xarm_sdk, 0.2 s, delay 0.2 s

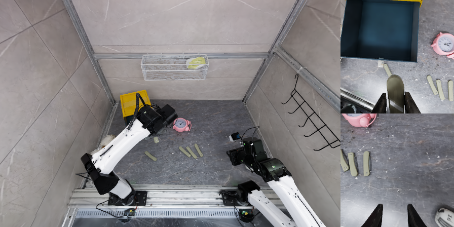R 189 -253 168, 62 17 -77, 26 -97 0, 33. L 252 164 285, 46 21 -86, 40 -92 -2, 22. Camera -135 70 875, 65 1 -76, 0 -100 -1
right.set_servo_cartesian([189.5, -252.5, 168.2, 179.8, -39.6, 15.3])
right.set_gripper_position(309)
left.set_servo_cartesian([251.6, 164.0, 285.0, -178.9, -30.6, 22.7])
left.set_gripper_position(206)

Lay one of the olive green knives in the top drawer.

right.set_servo_cartesian([189.4, -252.5, 168.1, 179.8, -39.6, 15.4])
right.set_gripper_position(305)
left.set_servo_cartesian([374.5, 233.0, 273.1, -177.7, -28.8, 19.0])
left.set_gripper_position(94)
